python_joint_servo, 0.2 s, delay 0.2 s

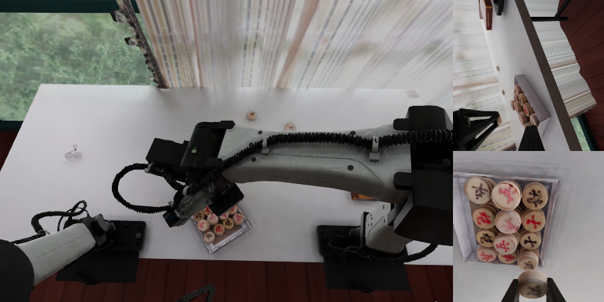R joints 76 109 85 -67 0 -51, 86 29 82, 0 -2 -100, 79 61 -1, 24. L joints -142 108 56 -57 -61 -21, -105 42 65, 67 -59 -46, -34 31 -89, 0. Camera -38 2 614, 41 2 -91, 2 -100 -1
right.servo_j([1.328, 1.903, 1.485, -1.172, 0.007, -0.898])
right.gripper.move(0.024)
left.servo_j([-2.476, 1.889, 0.972, -0.989, -1.059, -0.369])
left.gripper.move(0.000)

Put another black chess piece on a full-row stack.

right.servo_j([1.352, 1.924, 1.410, -1.054, 0.003, -0.796])
right.gripper.move(0.018)
